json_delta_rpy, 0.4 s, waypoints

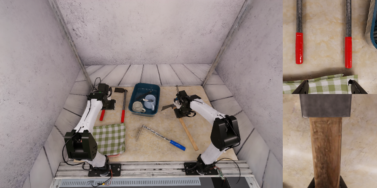R 328 -217 101, 14 3 -99, 23 -97 0, 25. L 361 294 192, 41 -1 -91, -2 -100 1, 60. Camera -138 70 896, 66 0 -75, -1 -100 -1

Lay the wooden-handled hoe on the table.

{"right": {"position": {"x": 0.0, "y": 0.1, "z": 0.6}, "rotation": {"roll": 0.0, "pitch": -0.1, "yaw": 0.0}, "grip": 0.00}, "left": {"position": {"x": -0.3, "y": 2.1, "z": -2.0}, "rotation": {"roll": 0.5, "pitch": -0.1, "yaw": 0.3}, "grip": 0.65}}
